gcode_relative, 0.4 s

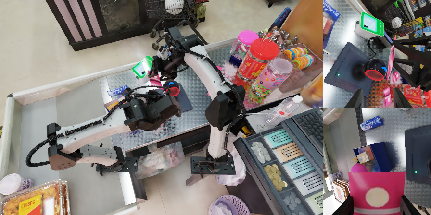R 336 46 255, 5 59 -81, 17 -80 -57, 57. L 223 57 271, 87 5 -48, 44 -49 75, 40. Camera -162 14 845, 50 1 -87, 1 -100 0

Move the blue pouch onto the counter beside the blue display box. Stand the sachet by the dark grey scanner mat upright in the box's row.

T1 G91 G1 X0.0 Y0.0 Z0.0 A0.0 B-0.1 C0.1 S51.9
T2 G91 G1 X10.4 Y-27.9 Z-26.9 A7.0 B-8.2 C-1.4 S39.1
